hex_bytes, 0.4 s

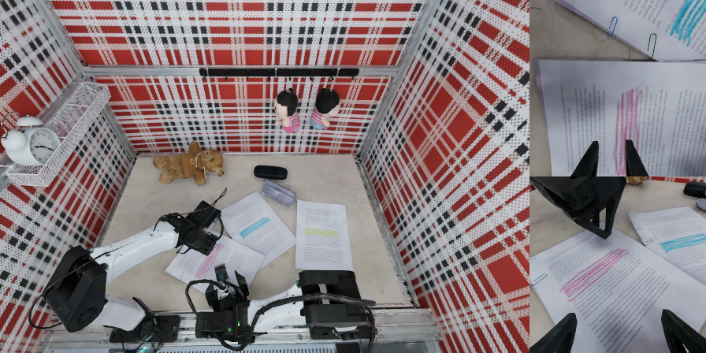R -121 822 236, -31 48 82, 94 0 35, 79. L -197 825 359, 7 97 25, 90 4 -43, 25. Camera 899, 1 78 63, 100 -1 0

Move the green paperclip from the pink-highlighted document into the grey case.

80080080080080080025C42963B88A7EB645712B9B
